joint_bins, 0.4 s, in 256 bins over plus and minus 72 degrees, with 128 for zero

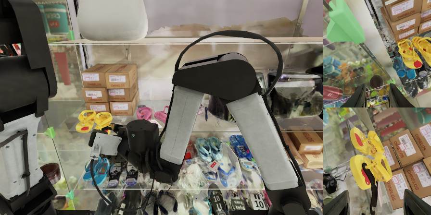R joints 72 121 42 77 30 -63, 228 164 30, 74 68 -3, 31 -30 90, 56. L joints 60 64 93 -87 45 69, 197 380 284, 80 -2 -60, -24 -93 -29, 25. Camera -250 -3 336, 91 1 -41, 0 -100 -1

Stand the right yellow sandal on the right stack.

133 139 133 135 133 100 144 129 128 128 128 128 128 62
